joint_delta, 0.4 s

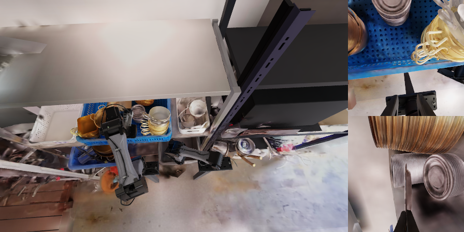R joints 64 206 93 84 56 114, 284 32 -314, 96 6 -27, -26 -4 -96, 2. L joints 17 55 70 -88 12 21, 163 249 233, 31 -10 -94, -10 -99 7, 25. Camera -148 40 1003, 46 -3 -89, -6 -100 0

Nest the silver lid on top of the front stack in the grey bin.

R498527660279571493499 L500500500500500500501
